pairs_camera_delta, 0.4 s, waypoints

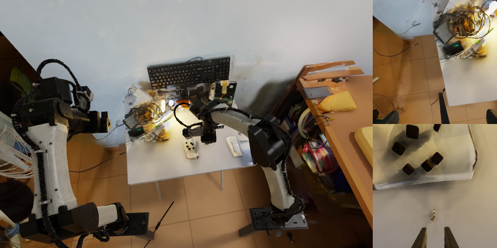R 99 80 926, 2 55 83, 0 -83 55, 20. L -317 4 667, 2 11 99, 100 -5 -1, 94. Camera 848, -2 -56 -83

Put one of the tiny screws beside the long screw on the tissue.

R: position x=+4 y=+6 z=+9 rotation rx=-1.0 ry=+0.9 rz=-0.5 grip=-1 | L: position x=+0 y=+0 z=+0
